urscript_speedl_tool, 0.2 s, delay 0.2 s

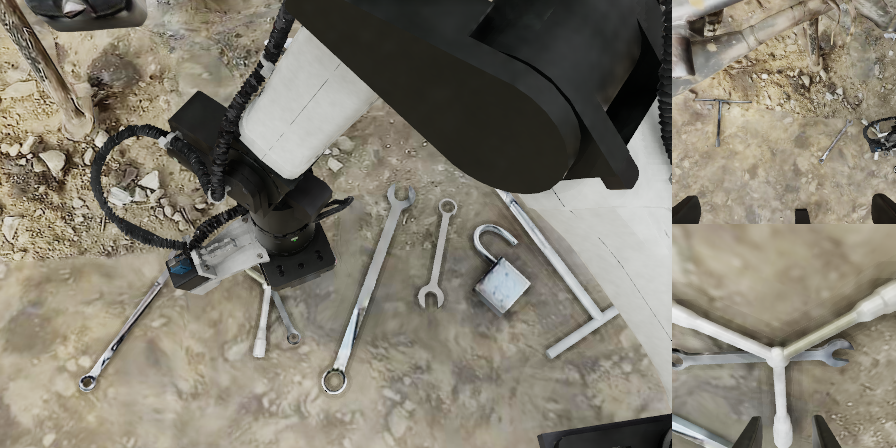R -30 655 264, 1 100 4, -39 -3 92, 28. L -364 189 220, -6 88 47, 99 0 13, 94. Camera 698, 3 90 43, 100 -3 0

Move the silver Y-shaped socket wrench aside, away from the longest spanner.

speedl(in_tool([0.000, 0.000, 0.002, 0.00, -0.01, 0.00]), a=5) # right
rq_move(179) # right
speedl(in_tool([0.000, 0.000, 0.000, 0.00, 0.00, 0.00]), a=5) # left
rq_move(0) # left
